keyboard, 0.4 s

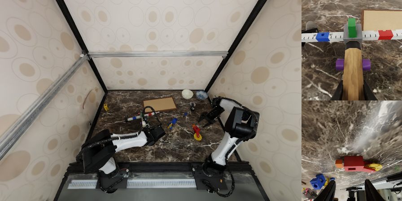R 411 729 355, -41 89 -20, 41 -1 -91, 45. L -44 704 317, -24 62 75, 96 4 27, 28. Camera 799, 0 77 63, 100 0 0

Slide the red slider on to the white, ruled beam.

R> x1 L> f1 x28
